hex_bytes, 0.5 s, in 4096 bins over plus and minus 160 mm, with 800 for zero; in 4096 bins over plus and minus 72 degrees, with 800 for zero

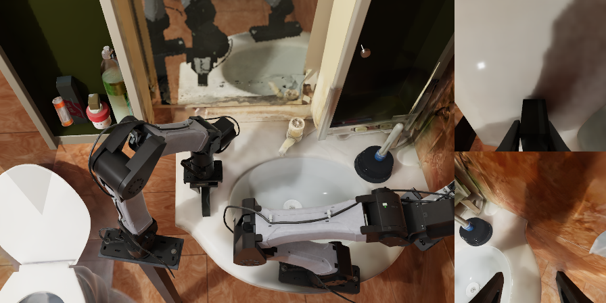R 419 800 309, 62 67 40, 54 0 -84, 58. L -64 1028 473, -1 99 -14, 100 1 5, 27. Camera 1051, 0 87 50, 100 0 0

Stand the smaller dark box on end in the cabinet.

8008008008008008005E47F97FD7FD8077FD7FDECF
